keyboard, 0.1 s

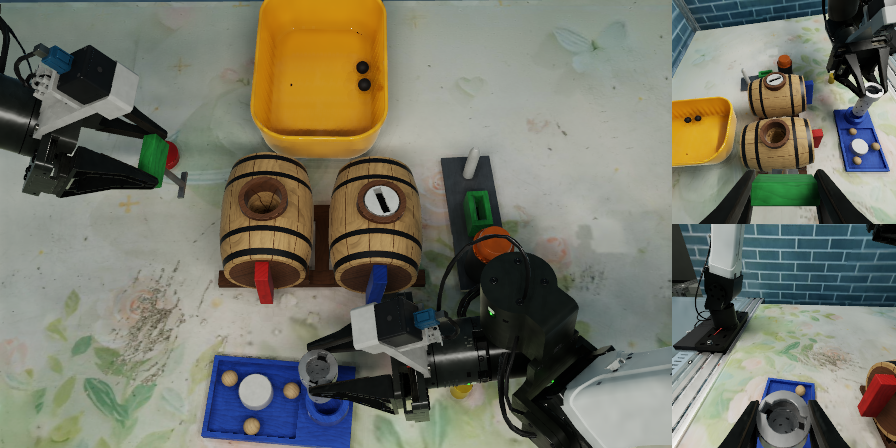R -14 609 173, -99 14 -8, -9 -1 100, 35. L -165 509 332, 85 53 -1, -7 8 -99, 44. Camera 730, 0 89 46, 100 0 0

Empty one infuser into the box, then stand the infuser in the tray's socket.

R> x35 L> x44
